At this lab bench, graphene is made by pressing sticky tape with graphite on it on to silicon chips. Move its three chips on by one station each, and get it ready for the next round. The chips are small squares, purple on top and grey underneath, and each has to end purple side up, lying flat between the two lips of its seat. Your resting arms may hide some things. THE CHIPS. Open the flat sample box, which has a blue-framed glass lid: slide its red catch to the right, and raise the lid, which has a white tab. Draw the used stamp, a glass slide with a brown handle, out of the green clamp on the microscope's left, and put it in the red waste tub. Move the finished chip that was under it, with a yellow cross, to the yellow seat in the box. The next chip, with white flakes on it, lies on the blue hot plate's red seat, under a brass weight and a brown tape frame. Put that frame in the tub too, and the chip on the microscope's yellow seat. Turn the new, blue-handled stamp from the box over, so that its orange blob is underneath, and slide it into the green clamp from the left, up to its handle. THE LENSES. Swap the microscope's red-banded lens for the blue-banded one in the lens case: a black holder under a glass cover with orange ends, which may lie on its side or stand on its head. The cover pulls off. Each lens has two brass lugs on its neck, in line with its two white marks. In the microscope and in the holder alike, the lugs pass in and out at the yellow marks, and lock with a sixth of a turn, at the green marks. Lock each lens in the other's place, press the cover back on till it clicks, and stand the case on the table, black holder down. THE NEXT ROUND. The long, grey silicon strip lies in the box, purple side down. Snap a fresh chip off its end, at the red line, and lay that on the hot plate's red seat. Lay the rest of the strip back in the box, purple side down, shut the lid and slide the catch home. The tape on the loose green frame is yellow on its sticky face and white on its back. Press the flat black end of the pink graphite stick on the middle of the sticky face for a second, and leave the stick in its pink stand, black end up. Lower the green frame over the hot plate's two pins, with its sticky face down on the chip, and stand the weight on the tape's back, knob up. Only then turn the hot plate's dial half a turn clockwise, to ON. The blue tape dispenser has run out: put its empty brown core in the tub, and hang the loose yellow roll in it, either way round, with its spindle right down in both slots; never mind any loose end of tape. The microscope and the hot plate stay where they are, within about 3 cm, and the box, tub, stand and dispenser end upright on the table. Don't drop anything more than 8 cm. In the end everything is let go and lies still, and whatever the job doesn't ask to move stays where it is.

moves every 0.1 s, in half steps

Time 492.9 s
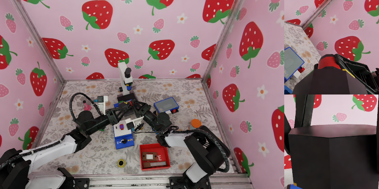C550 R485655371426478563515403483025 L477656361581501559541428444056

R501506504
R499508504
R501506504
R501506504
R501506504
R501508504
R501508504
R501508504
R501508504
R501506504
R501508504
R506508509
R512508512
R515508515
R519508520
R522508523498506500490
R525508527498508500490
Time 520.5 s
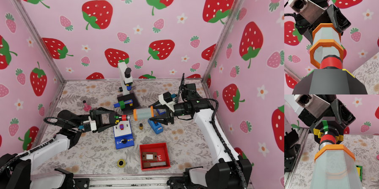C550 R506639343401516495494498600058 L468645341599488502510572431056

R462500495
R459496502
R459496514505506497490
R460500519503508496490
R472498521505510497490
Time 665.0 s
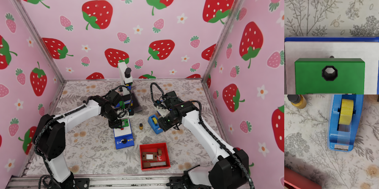C550 R527680352480594527581501559050 L467699363529595507523500403046

L496516497
L496516497
L494516497
L494516497
L494516497
L494516497
L496516497
L496514499
L498508502
L498508502
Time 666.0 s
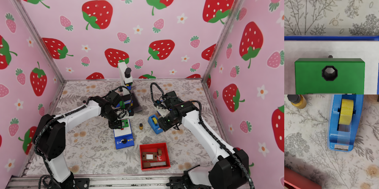C550 R527680352480594527581501559050 L466700362529596506523500403046

L500508500
L498508500
L498508500
L498508500
L498508500
L498508500
L498508500
L500508498
L500506498
L498506500
L498506500
L498506500
L500506500
L498506500
L498506500
L498506500
L498512500
L498516500
L498518500
L500518502
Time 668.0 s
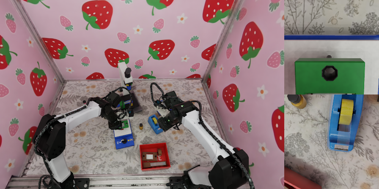C550 R527680352480594527581501559050 L466702362529596506523499403046

L502520502
L500522502
L500520502
L500516502
L500514502
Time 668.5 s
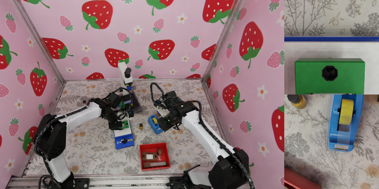C550 R527680352480594527581501559050 L466703362529595507522500403046

L500512500
L498512500
L498512500
L498512500
L498512500
L498512500
L498510500
L500506500
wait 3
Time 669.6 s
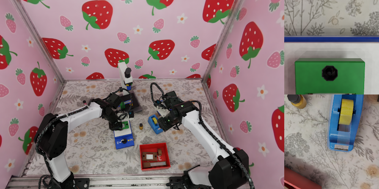C550 R527680352480594527581501559050 L466705362529596506522499403046

R498500500 L500500500502500500523
L500500500502500500523
L498500500500500500521
hold
L498484500
L498468500
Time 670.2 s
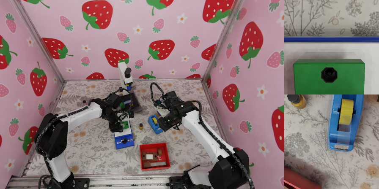C550 R527680352480594527581501559050 L466705362529596506522499403068

L498446500
L500426502
R474512509502498500500 L493418503502496500500
R448526518 L482420497
R430536527502496502500 L475422493500492500500
